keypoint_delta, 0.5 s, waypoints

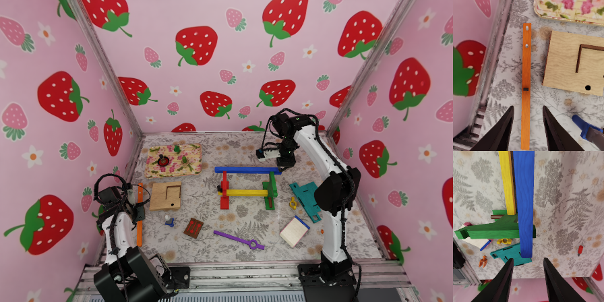R 233 710 498, -3 100 0, 2 0 100, 47. L -373 803 325, -14 89 44, 97 3 26, 45. Camera 893, 0 78 63, 100 0 0

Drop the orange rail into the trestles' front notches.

R500500499502499493502501502 L486521513506494510497495510
